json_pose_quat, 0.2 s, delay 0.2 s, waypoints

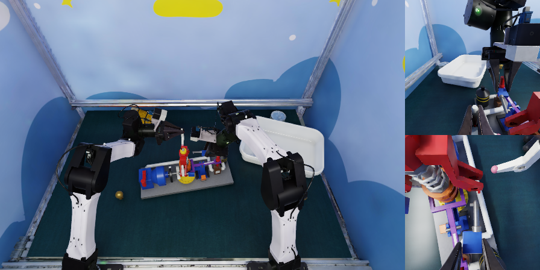R 400 -81 143, 7 55 -83, 100 -8 3, 23. L 470 25 186, -2 -100 1, -100 2 -4, 7. Camera -125 -58 883, 64 -1 -77, -1 -100 0
{"right": {"position": [0.400, -0.081, 0.143], "rotation": [0.186, -0.701, -0.653, -0.220], "gripper": 0.023}, "left": {"position": [0.470, 0.025, 0.186], "rotation": [0.499, 0.481, -0.513, 0.507], "gripper": 0.007}}

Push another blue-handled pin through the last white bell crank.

{"right": {"position": [0.400, -0.082, 0.145], "rotation": [0.184, -0.699, -0.655, -0.220], "gripper": 0.000}, "left": {"position": [0.467, 0.009, 0.187], "rotation": [0.491, 0.462, -0.526, 0.518], "gripper": 0.000}}
